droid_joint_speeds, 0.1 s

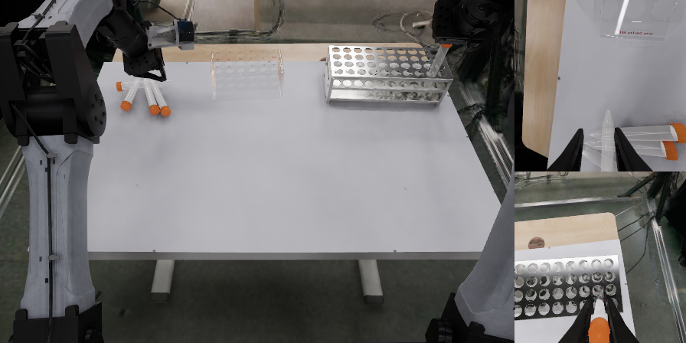R joints -13 123 110 -41 -3 -6, 545 -348 150, 58 -8 -81, -12 -99 1, 19. L joints 3 150 143 -64 16 81, 575 218 54, 32 -25 -91, -94 -20 -27, 35. Camera -60 9 559, 59 0 -81, 0 -100 0

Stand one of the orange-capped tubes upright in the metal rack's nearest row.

[0.00, 0.01, -0.24, 0.24, 0.00, 0.00, 0.81, -0.01, 0.16, 0.23, -0.13, -0.03, 0.01, 0.62]
